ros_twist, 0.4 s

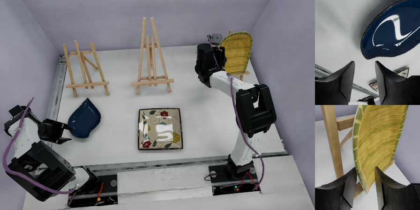R 503 -331 181, 68 -71 -20, -60 -69 41, 30. L 212 411 80, 25 -12 -96, 90 -34 27, 36. Camera -95 26 884, 47 -3 -88, -8 -100 -1

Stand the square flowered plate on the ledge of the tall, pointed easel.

right_twist: {linear: {x: -0.054, y: 0.047, z: 0.013}, angular: {x: 0.05, y: 0.04, z: 0.05}}
right_gripper: {position: 0.030}
left_twist: {linear: {x: 0.040, y: -0.163, z: 0.032}, angular: {x: -0.42, y: -0.35, z: -0.72}}
left_gripper: {position: 0.032}
